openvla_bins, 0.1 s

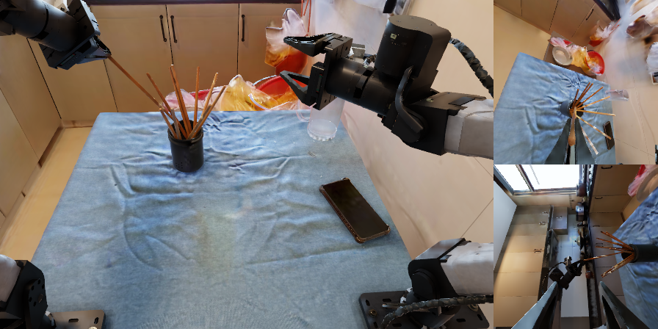R 71 -177 530, -76 -46 46, -4 74 67, 56. L -262 -206 580, 27 -1 96, 84 -48 -24, 6. Camera 544, 4 -73 -68

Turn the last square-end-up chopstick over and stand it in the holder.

128 128 128 128 128 128 154 126 122 121 134 137 119 0
